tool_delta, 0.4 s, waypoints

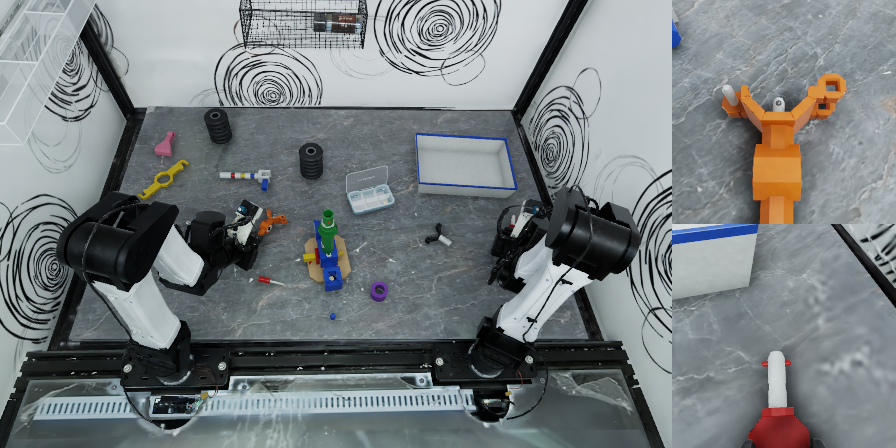R 455 844 513, 27 54 79, 95 -2 -31, 27. L -168 846 493, 44 58 68, 84 0 -54, 13. Camera 860, 2 85 53, 100 -3 0

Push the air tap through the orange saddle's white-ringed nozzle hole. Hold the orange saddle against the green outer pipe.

R509495480504491502489 L510509479494491497487
